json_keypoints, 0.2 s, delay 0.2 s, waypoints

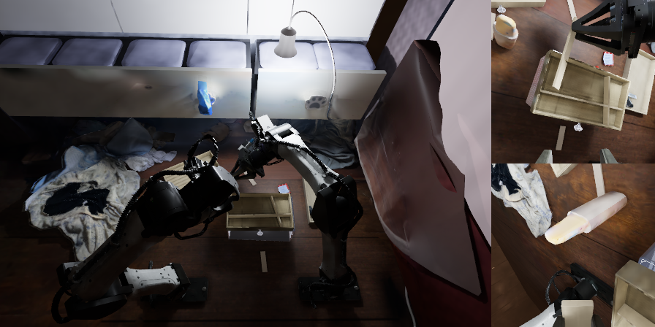R 318 66 209, -21 73 -65, -12 -68 -73, 17. L 164 98 342, 54 -24 -81, 24 -87 42, 32. Camera -132 49 943, 56 -2 -83, -1 -100 2
{"right": {"points": [343.4, -21.7, 286.9, 319.9, 78.8, 222.8, 315.3, 53.5, 195.8]}, "left": {"points": [99.6, 127.6, 438.6, 170.3, 75.9, 352.6, 157.9, 121.1, 330.8]}}

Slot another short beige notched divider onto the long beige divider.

{"right": {"points": [301.3, -42.0, 338.7, 261.1, 66.8, 304.1, 266.1, 54.4, 274.5]}, "left": {"points": [95.9, 116.1, 446.0, 167.4, 62.4, 361.8, 160.5, 110.5, 341.7]}}
